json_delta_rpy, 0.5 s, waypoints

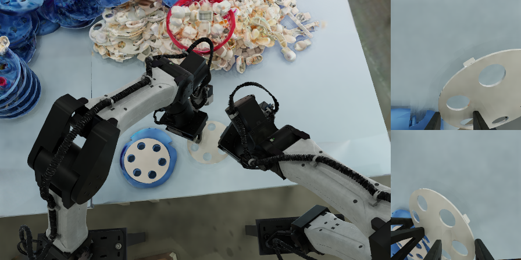R 221 -103 79, 26 30 -92, -54 -75 -39, 35. L 254 -15 57, -27 -22 -94, -50 -80 33, 34. Camera 34 -17 829, 29 -1 -96, -6 -100 -1

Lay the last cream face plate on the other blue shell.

{"right": {"position": {"x": -2.3, "y": 48.9, "z": 9.5}, "rotation": {"roll": 5.2, "pitch": -1.5, "yaw": 8.5}, "grip": 0.27}, "left": {"position": {"x": -3.1, "y": 8.7, "z": 32.0}, "rotation": {"roll": -10.5, "pitch": -1.8, "yaw": 6.3}, "grip": 0.27}}
